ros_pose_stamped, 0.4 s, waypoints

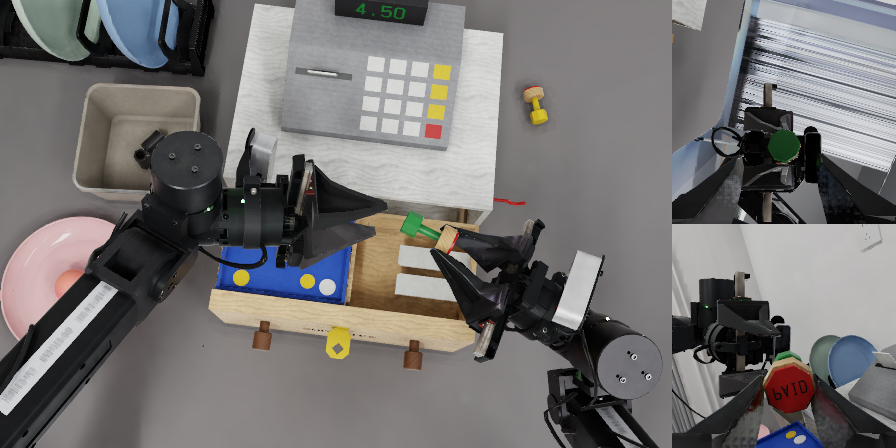R 325 -107 283, 45 86 24, 88 -39 -28, 28. L 343 -27 291, 10 -98 -16, 27 -13 95, 42. Camera 160 5 907, 28 0 -96, 6 -100 2
right_pose: {position: {x: 0.3250, y: -0.1066, z: 0.2826}, orientation: {x: -0.571, y: -0.238, z: -0.606, w: 0.500}}
right_gripper: {position: 0.0282}
left_pose: {position: {x: 0.3430, y: -0.0274, z: 0.2905}, orientation: {x: 0.750, y: 0.139, z: -0.050, w: 0.644}}
left_gripper: {position: 0.0417}

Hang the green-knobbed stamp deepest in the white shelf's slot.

right_pose: {position: {x: 0.3244, y: -0.1104, z: 0.2904}, orientation: {x: -0.565, y: -0.241, z: -0.615, w: 0.494}}
right_gripper: {position: 0.0000}
left_pose: {position: {x: 0.3420, y: -0.0284, z: 0.2966}, orientation: {x: 0.748, y: 0.125, z: -0.046, w: 0.650}}
left_gripper: {position: 0.0406}
